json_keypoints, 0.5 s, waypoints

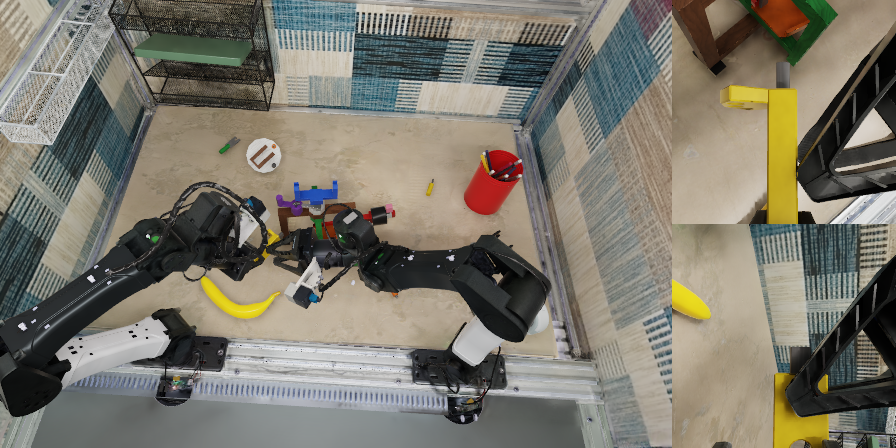R 172 100 169, 0 97 -23, 15 23 96, 40. L 159 139 181, 31 -46 -83, -56 -79 23, 12. Camera -184 -28 946, 49 1 -87, 6 -100 2
{"right": {"points": [172.6, -17.3, 197.2, 168.0, 92.7, 140.9, 177.0, 106.3, 198.1]}, "left": {"points": [122.3, 193.9, 281.1, 150.3, 126.0, 184.9, 168.3, 151.3, 177.6]}}

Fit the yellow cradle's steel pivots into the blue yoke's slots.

{"right": {"points": [176.7, -9.3, 203.8, 176.4, 101.6, 148.9, 184.9, 114.1, 207.3]}, "left": {"points": [121.6, 192.6, 282.3, 152.5, 128.1, 185.4, 163.9, 143.8, 180.6]}}
